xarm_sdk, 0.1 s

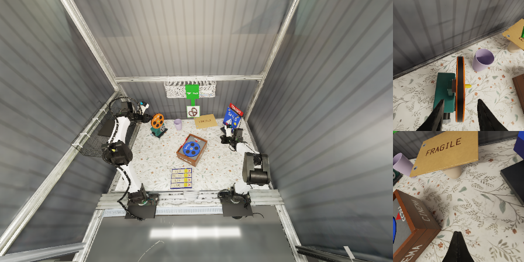R 416 -261 132, 69 45 -56, 25 -88 -40, 0. L 539 308 262, 64 -46 -62, -53 -84 9, 40. Camera -135 -67 901, 63 1 -78, -2 -100 -2
right.set_servo_cartesian([415.6, -261.4, 131.8, -144.7, -46.3, -11.0])
right.set_gripper_position(0)
left.set_servo_cartesian([539.3, 308.5, 262.1, 172.1, -51.4, -25.9])
left.set_gripper_position(365)

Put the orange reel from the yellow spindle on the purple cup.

right.set_servo_cartesian([396.4, -230.5, 135.1, -151.5, -38.6, -8.1])
left.set_gripper_position(367)
